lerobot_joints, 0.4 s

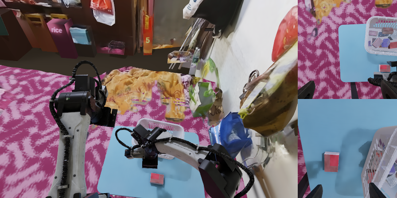R joints 53 110 81 -55 0 -42, 228 69 162, 6 7 -100, 99 8 7, 65. L joints 12 78 97 -84 6 12, 277 269 403, 44 -2 -90, -3 -100 1, 94. Camera -81 64 934, 68 4 -73, 10 -99 3
{"right_j1.pos": 52.8, "right_j2.pos": 110.3, "right_j3.pos": 80.8, "right_j4.pos": -55.5, "right_j5.pos": 0.4, "right_j6.pos": -42.1, "right_grip.pos": 69, "left_j1.pos": 12.1, "left_j2.pos": 77.9, "left_j3.pos": 97.2, "left_j4.pos": -83.7, "left_j5.pos": 6.4, "left_j6.pos": 11.9, "left_grip.pos": 100}

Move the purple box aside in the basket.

{"right_j1.pos": 34.8, "right_j2.pos": 106.5, "right_j3.pos": 79.2, "right_j4.pos": -47.6, "right_j5.pos": -23.0, "right_j6.pos": -75.1, "right_grip.pos": 69, "left_j1.pos": 12.1, "left_j2.pos": 77.9, "left_j3.pos": 97.2, "left_j4.pos": -83.7, "left_j5.pos": 6.4, "left_j6.pos": 11.9, "left_grip.pos": 100}
